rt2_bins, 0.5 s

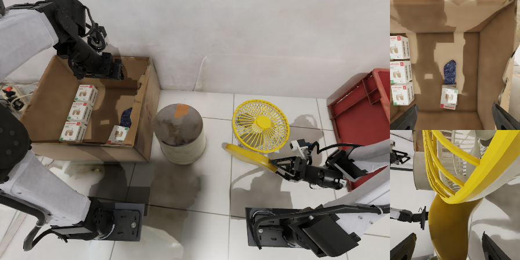R 196 -269 106, 30 92 -26, 3 -28 -96, 80. L 433 303 283, 32 3 -95, -2 -100 -4, 88. Camera 49 -1 724, 41 2 -91, 3 -100 -1

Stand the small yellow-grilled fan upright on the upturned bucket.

0 130 135 126 128 127 128 59 128 128 128 128 128 128 8
